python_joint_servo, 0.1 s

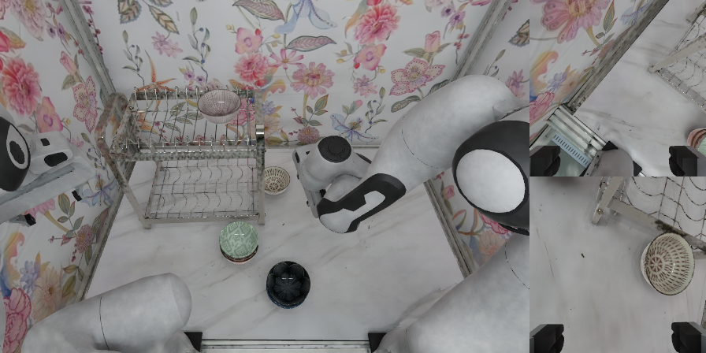R joints 24 5 1 -151 -33 175 -6, 423 -68 155, 33 10 -94, 89 29 34, 76. L joints 23 -58 12 -157 10 99 33, 201 470 387, 0 0 -100, 64 -77 0, 78. Camera -129 54 880, 64 0 -77, 0 -100 0
right.servo_j([0.412, 0.091, 0.023, -2.630, -0.580, 3.056, -0.104])
right.gripper.move(0.076)
left.servo_j([0.408, -1.020, 0.211, -2.735, 0.178, 1.722, 0.581])
left.gripper.move(0.078)

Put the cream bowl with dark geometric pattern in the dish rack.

right.servo_j([0.341, 0.232, 0.111, -2.500, -0.498, 3.077, -0.271])
right.gripper.move(0.078)
